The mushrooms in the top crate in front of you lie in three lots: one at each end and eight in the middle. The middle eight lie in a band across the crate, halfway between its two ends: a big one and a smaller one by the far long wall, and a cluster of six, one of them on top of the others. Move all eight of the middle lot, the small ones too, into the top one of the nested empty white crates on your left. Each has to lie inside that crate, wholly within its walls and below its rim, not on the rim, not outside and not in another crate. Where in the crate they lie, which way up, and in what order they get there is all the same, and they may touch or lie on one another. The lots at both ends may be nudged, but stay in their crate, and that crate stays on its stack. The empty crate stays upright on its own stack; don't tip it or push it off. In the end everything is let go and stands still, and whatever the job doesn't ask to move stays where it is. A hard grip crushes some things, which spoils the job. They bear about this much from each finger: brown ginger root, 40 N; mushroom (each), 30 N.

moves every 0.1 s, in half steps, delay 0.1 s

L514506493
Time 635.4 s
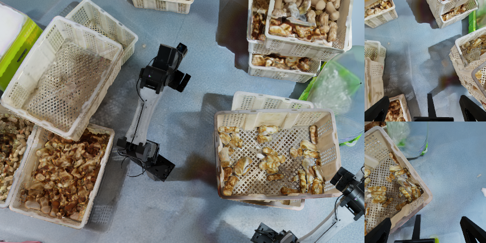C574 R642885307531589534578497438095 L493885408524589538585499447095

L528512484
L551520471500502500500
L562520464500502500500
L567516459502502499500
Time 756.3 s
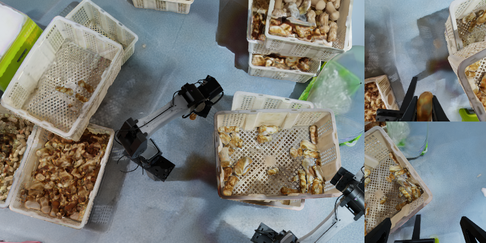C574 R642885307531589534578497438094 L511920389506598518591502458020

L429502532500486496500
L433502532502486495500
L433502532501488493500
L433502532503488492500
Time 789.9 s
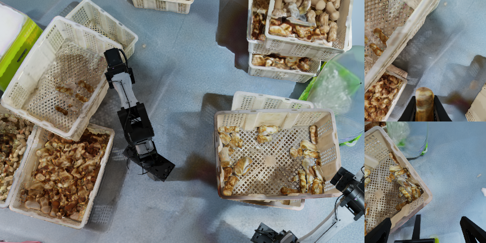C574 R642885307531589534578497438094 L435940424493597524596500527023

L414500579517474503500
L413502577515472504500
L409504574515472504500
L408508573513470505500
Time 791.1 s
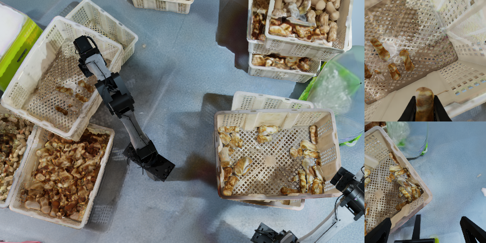C574 R642885307531589534578497438094 L400957446484596521578500563023

L417544553510468506500
L418548550510468506500
L419550550510468506500
L421554549508470507500
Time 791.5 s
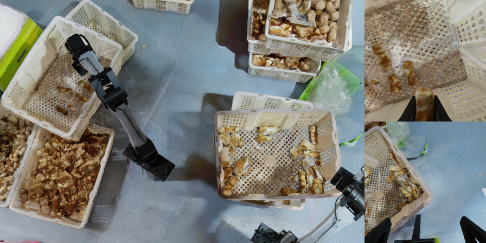C574 R642885307531589534578497438094 L390967451481596518569500572023

L425556547508472507500
L429560543508474507500
L434564538508478507500
L435568535508482507500
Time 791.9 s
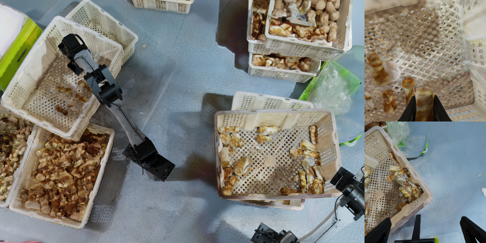C574 R642885307531589534578497438094 L382978455478596516561500579023

L440566533508484507500
L451548528508488507500
L460540523507490505500
L466532525508492507500
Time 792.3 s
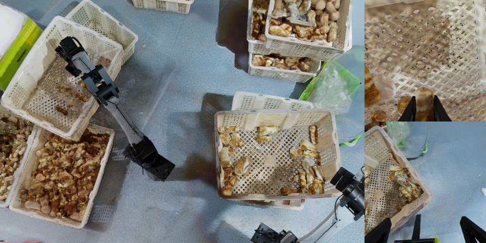C574 R642885307531589534578497438094 L377989457478596515557500582023

L466530525508494507500
L471532518505494506500
L472526516505494506500
L474522515505494506500
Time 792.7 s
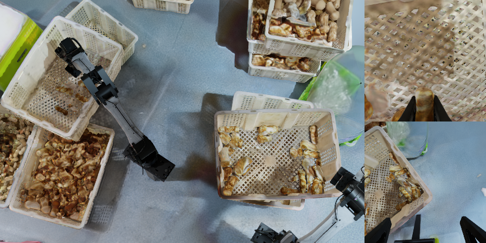C574 R642885307531589534578497438094 L376993458478596515557500582023

L474518515508494507500
L475516517508494507500
L476518516508494507500
L477520513505496506500
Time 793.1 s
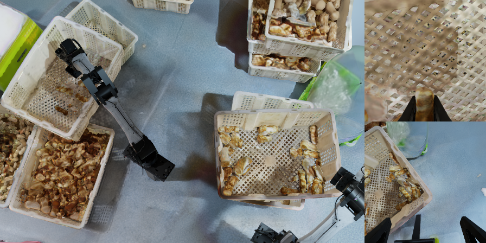C574 R642885307531589534578497438094 L375996459477596516557500582023

L479518512505496506500
L477516513505496506500
L477508513507496505500
L477504513507496505500
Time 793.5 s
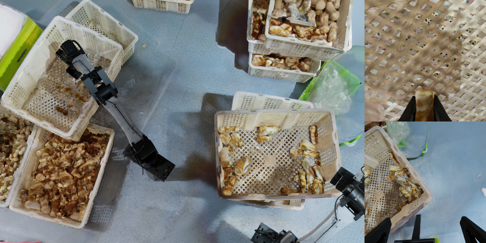C574 R642885307531589534578497438094 L375998459477596515557500582023

L477502513507496505500
L480504514505496506500
L480504514505496506500
L480504514505496506500
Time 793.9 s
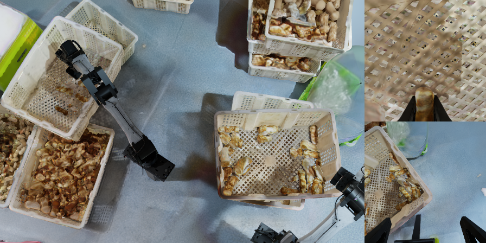C574 R642885307531589534578497438094 L374998459477596516557500582023

L483502510504496505500
L487502506504496503500
L493500503
L496498502
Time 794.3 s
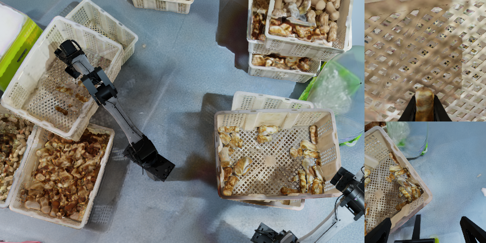C574 R642885307531589534578497438094 L373999460475595517555499583023

hold
hold
hold
hold
L500500500500500500515
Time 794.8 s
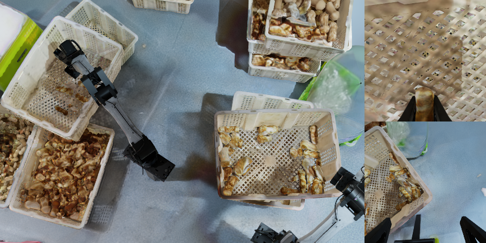C574 R642885307531589534578497438094 L372999460475595518555499584023

L500500500500500500515
L500500500500500500509
hold
hold
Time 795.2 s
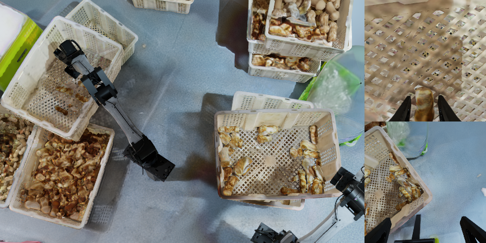C574 R642885307531589534578497438094 L372999460475595518555499584037

hold
L502486499
L502470499
L507444497
L513418494
L522392490501504502500
L525368492504506503500
L530364492504508505500
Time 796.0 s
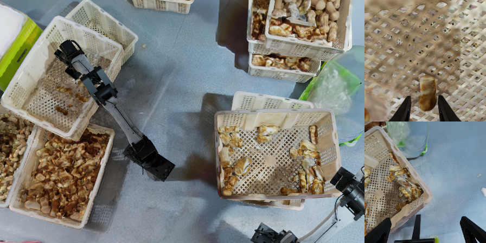C574 R642885307531589534578497438094 L375992457476596515555500584037

L540372492504512505500
L555392485502516504500
L563404479501520502500
L563408479502524504500
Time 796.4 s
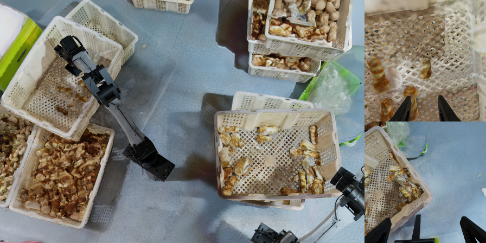C574 R642885307531589534578497438094 L381977454476596517558500582037

L561406480504528505500
L563404483506530504500
L567406483506532504500
L572414483506532504500
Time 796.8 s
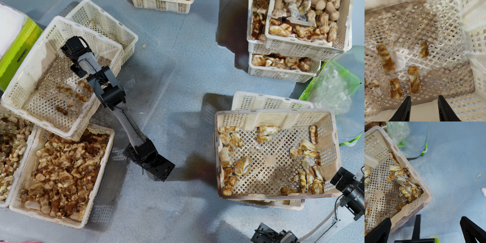C574 R642885307531589534578497438094 L389967448476596518566503575037

L578420478506534504500
L582428476505534502500
L581430475507534501500
L581432475507532501500
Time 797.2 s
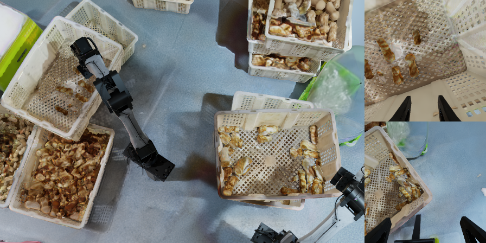C574 R642885307531589534578497438094 L400959443478595520575504566037

L584436471507532501500
L586440470507534501500
L586444468506534499500
L587446465504534500500
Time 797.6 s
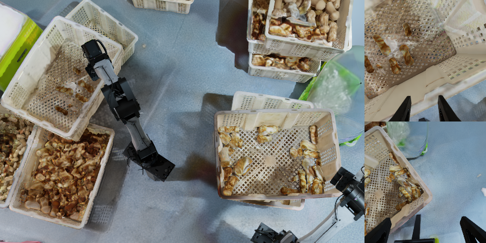C574 R642885307531589534578497438094 L412951438479595525583504555037

L589450464504532500500
L592454461502532499500
L592458456501532497500
L591460454501532497505
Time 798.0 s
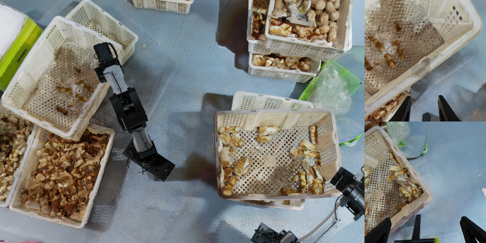C574 R642885307531589534578497438094 L424945434481594529590504544037

L591464450501532497505
L593464449501532497500
L593466449501532497500
L592470447499530498500
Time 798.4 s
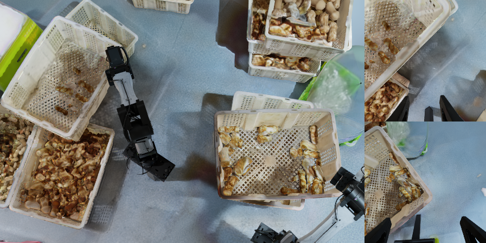C574 R642885307531589534578497438094 L436939428484593532595505531042

L591472445498530496500
L590476444498530496500
L588476443496530497500
L589480440497528499500
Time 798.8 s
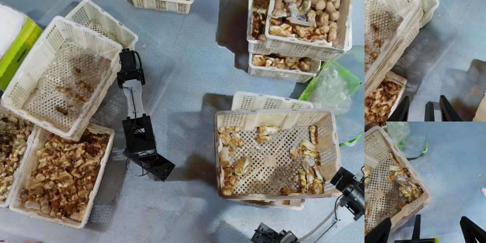C574 R642885307531589534578497438094 L449934422489593535598505518042

L586480439497528499500
L583484436497526499500
L579484438496524500500
L576484437496522500505
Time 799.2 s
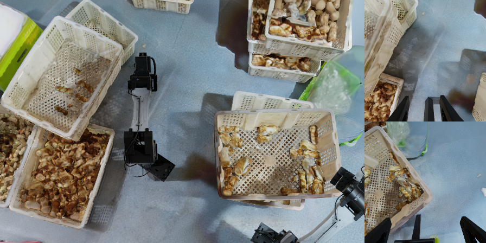C574 R642885307531589534578497438094 L462930417494593537600505503042

L574486438496520500505
L570486438496518500500
L568486439496518502500
L566486439498518501500
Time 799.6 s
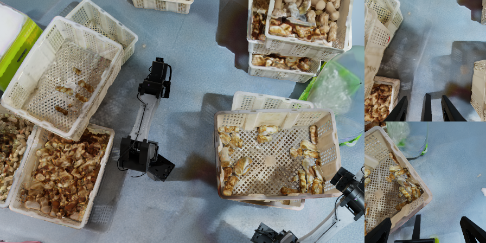C574 R642885307531589534578497438094 L476927410499593537599505488046

L565482442501518502500
L565478445501516502500
L566478448503516501500
L566474453502516499500
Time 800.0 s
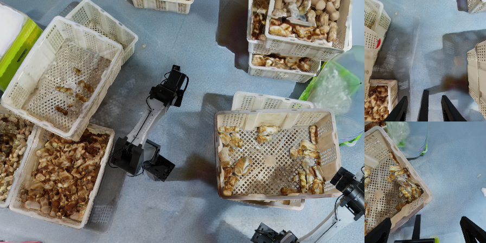C574 R642885307531589534578497438094 L491926401504593535596507473046

L564476454502516499500
L563478456503516501500
L565484456503516501500
L563486456503516501500
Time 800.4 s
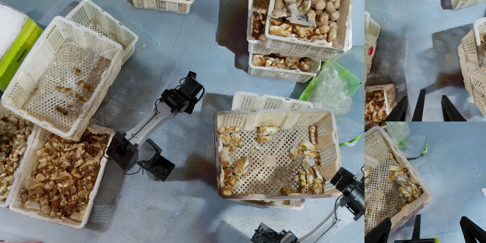C574 R642885307531589534578497438094 L504923394508593536592507460046

L564486458503514501500
L566488462503514501500
L568488461503516501500
L566492462503516501500
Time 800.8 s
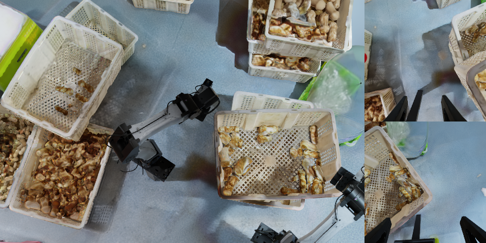C574 R642885307531589534578497438094 L517922388512593535586508450046

L567492464504518500500
L570494465504518498500
L572496466504520498500
L576498468505520496500
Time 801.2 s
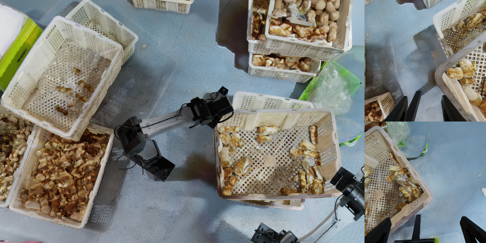C574 R642885307531589534578497438094 L529923381514593533580509440046

L578500467505520496500
L579502467505522496500
L582502468505522496500
L581506470505522496500
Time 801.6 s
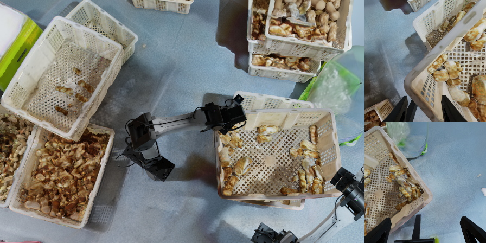C574 R642885307531589534578497438094 L542925376518593532572510431046

L581508470505524496500
L578514469505526497500
L578516469505528497500
L578522469505528496500
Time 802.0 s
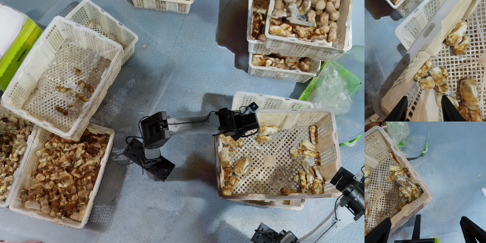C574 R642885307531589534578497438094 L555929371521593531564510424046

L579524471505528496500
L577532472503526496500
L576536473503526496500
L569546474502524495500
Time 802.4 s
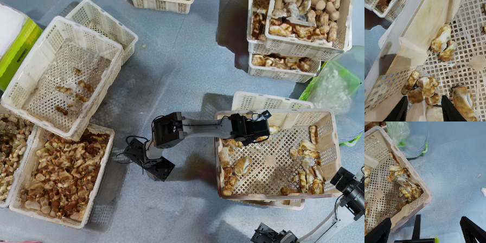C574 R642885307531589534578497438094 L566937368524592530556512418046

L565552473500522496500
L558554477499518494500
L550550480499514494500
L541538483499512494500
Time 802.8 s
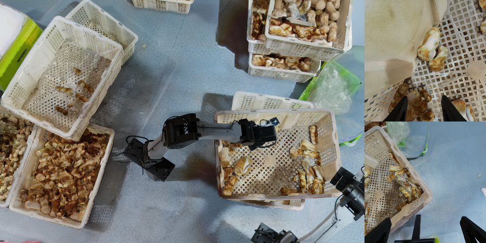C574 R642885307531589534578497438094 L574947366525592529550513415046

L531532485499510494500
L523528487498510496500
L516524488498508496500
L509524487497508499500
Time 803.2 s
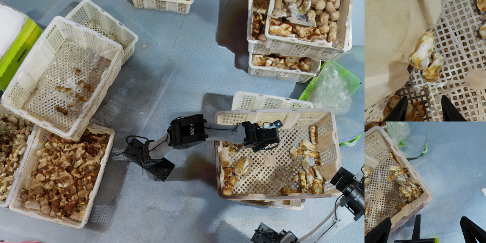C574 R642885307531589534578497438094 L578952366528591529549512414046

L505524487497508499500
L500524487498508501500
L496528487497508504500
L494530487497508504500
